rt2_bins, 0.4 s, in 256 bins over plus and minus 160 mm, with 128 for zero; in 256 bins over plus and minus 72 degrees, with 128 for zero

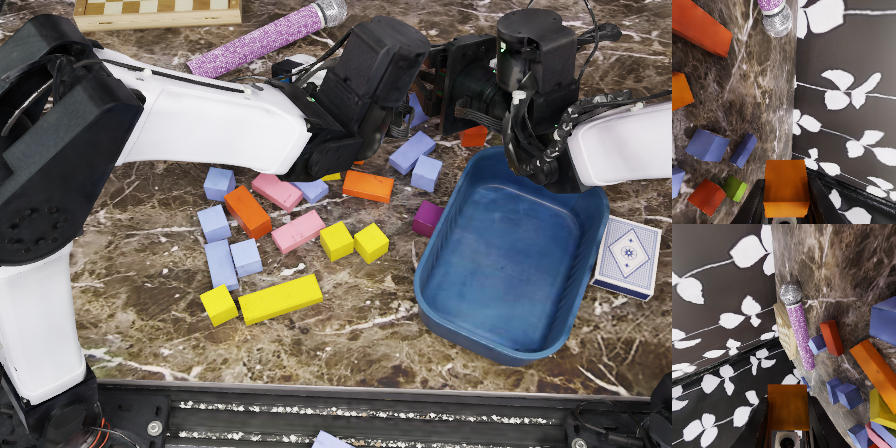R 403 -48 130, 73 59 -35, -43 1 -90, 29. L 397 -14 133, 88 -21 -43, 44 -1 90, 29. Camera -147 20 702, 50 3 -87, 5 -100 0

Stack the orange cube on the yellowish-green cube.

0 128 128 130 128 128 129 208 128 128 128 128 128 129 109
